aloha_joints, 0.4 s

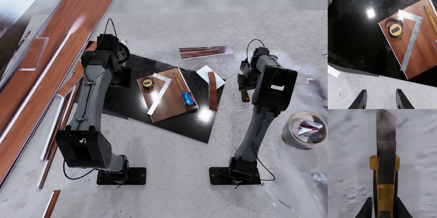R joints -17 127 94 -50 -3 -20, 435 -349 17, 14 2 -99, 6 -100 -1, 30. L joints -2 81 83 -69 3 5, 318 212 236, 40 -6 -91, -13 -99 1, 41. Camera -165 38 874, 49 2 -87, 0 -100 -2
[-0.029, 1.413, 1.457, -1.200, 0.050, 0.084, 0.44, -0.293, 2.221, 1.649, -0.867, -0.059, -0.348, 0.33]

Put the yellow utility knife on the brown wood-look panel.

[-0.029, 1.413, 1.457, -1.200, 0.050, 0.084, 0.46, -0.228, 2.040, 1.674, -0.991, -0.034, -0.257, 0.17]
